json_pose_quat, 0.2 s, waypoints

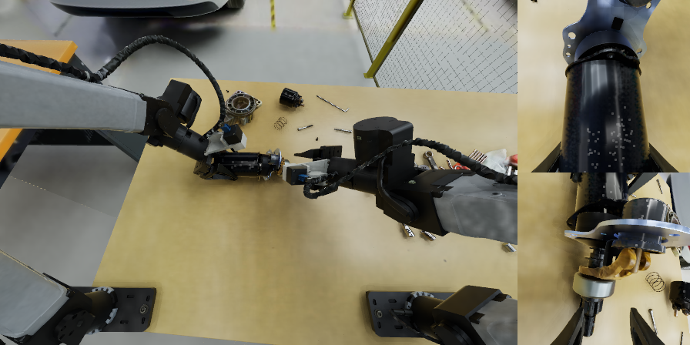R 300 -91 52, 46 63 -62, 80 0 59, 44. L 306 69 26, -13 -73 -67, -99 7 11, 63. Camera 100 2 450, 41 1 -91, 1 -100 -1
{"right": {"position": [0.300, -0.091, 0.052], "rotation": [0.015, -0.561, -0.706, -0.433], "gripper": 0.044}, "left": {"position": [0.306, 0.069, 0.026], "rotation": [0.331, 0.639, -0.653, 0.237], "gripper": 0.063}}

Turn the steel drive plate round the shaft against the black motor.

{"right": {"position": [0.293, -0.095, 0.045], "rotation": [0.110, -0.566, -0.692, -0.433]}, "left": {"gripper": 0.052}}
